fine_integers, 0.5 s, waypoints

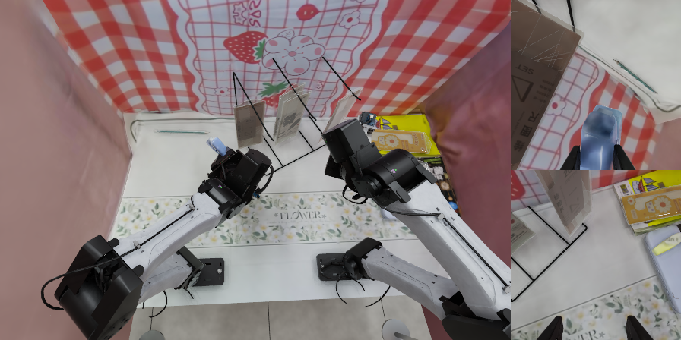R 235 -185 222, 55 -22 -80, -34 -94 2, 51. L 298 118 151, 83 22 -52, -46 79 -40, 27. Camera -30 55 799, 39 -3 -92, -4 -100 1
23544,-18527,22205,28282,-4934,9246,5094,29792,11780,15122,-7772,19684,-1371,2691

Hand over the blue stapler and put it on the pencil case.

21890,-11473,26415,31755,628,7667,5136,22015,1010,19147,-2968,19501,-907,2034
